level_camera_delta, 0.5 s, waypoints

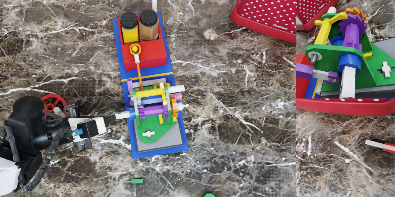R 411 755 369, -17 84 52, 95 27 -14, 44. L -95 744 235, 89 29 35, 22 41 -89, 0. Camera 853, -1 93 36, 100 1 0

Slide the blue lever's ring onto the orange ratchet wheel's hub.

R583500465471496470501 L500500500500500500500
